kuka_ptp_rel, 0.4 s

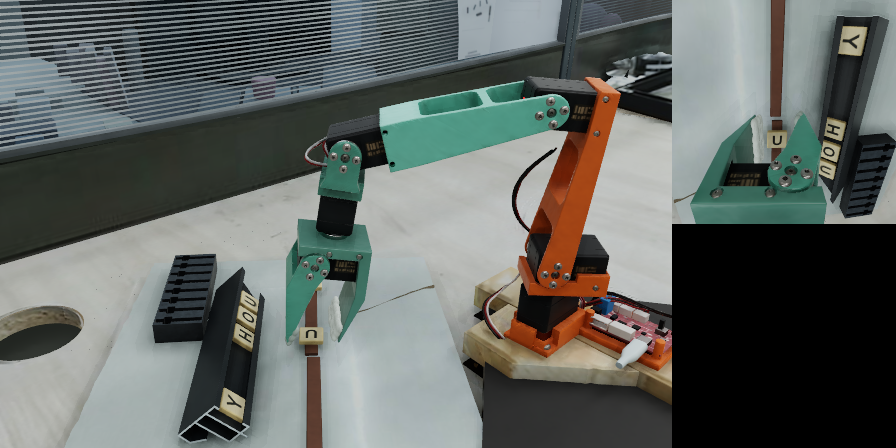R joints -10 -11 19 68 16, 162 36 51, 15 0 -99, 94 31 15, 22. Camera 53 400 298, 21 -88 -42, -97 -23 -1

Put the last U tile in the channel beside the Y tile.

PTP_REL {A1 0.67, A2 1.35, A3 -1.12, A4 0.84, A5 -1.62}
GRIP(21.4)
